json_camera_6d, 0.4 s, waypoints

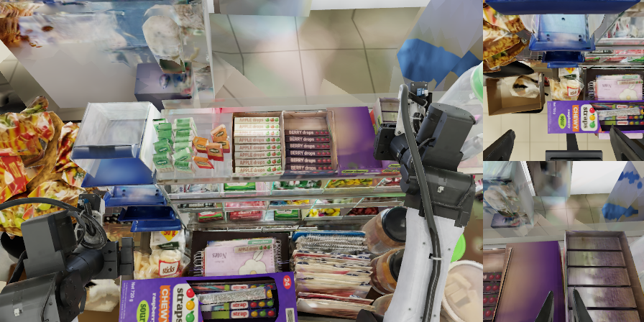R 303 -68 706, 5 -46 89, 100 3 -4, 17. L -266 169 675, -2 -3 100, 100 -3 2, 92. Camera 1132, -1 -41 -91
{"right": {"position": [0.303, -0.068, 0.706], "rotation": [0.011, -0.890, -0.456, 0.999, 0.031, -0.037], "gripper": 0.017}, "left": {"position": [-0.266, 0.169, 0.675], "rotation": [-0.026, -0.999, -0.033, 1.000, -0.027, 0.015], "gripper": 0.092}}

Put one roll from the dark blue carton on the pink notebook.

{"right": {"position": [0.297, -0.014, 0.659], "rotation": [0.056, -0.881, -0.469, 0.997, 0.077, -0.025], "gripper": 0.022}, "left": {"position": [-0.266, 0.169, 0.675], "rotation": [-0.026, -0.999, -0.035, 1.000, -0.027, 0.014], "gripper": 0.092}}
